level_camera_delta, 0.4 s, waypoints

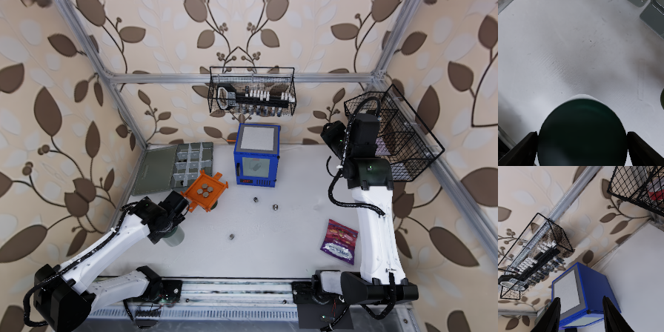R 251 455 502, 1 36 93, 68 68 -27, 40. L -329 765 330, -31 89 32, 69 -2 73, 85. Camera 895, -1 78 63, 100 2 0

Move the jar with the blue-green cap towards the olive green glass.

R500500500500500500499 L487513497501499507459
